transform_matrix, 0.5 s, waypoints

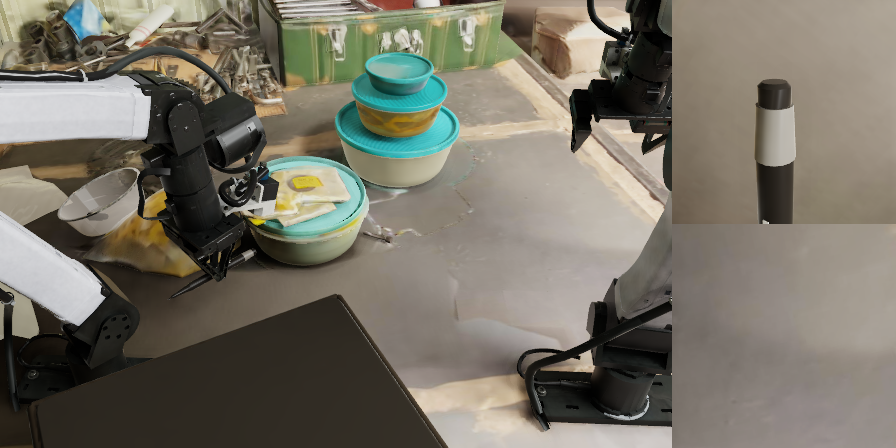R 277 -341 198, 35 0 -94, 0 -100 0, 91. L 118 185 91, 7 -10 -99, -69 -73 2, 12. Camera -527 -4 643, 80 4 -59, 5 -100 0
right matrix: 0.936 -0.004 0.353 0.277 -0.004 -1.000 -0.001 -0.341 0.353 -0.001 -0.936 0.198; gripper: 0.091
left matrix: 0.723 -0.687 0.073 0.118 -0.680 -0.726 -0.103 0.185 0.124 0.025 -0.992 0.091; gripper: 0.012

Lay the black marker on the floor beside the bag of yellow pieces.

right matrix: 0.936 -0.003 0.353 0.277 -0.003 -1.000 -0.002 -0.341 0.353 0.001 -0.936 0.198; gripper: 0.092
left matrix: 0.830 -0.549 0.099 0.115 -0.544 -0.836 -0.076 0.277 0.125 0.009 -0.992 0.031; gripper: 0.000
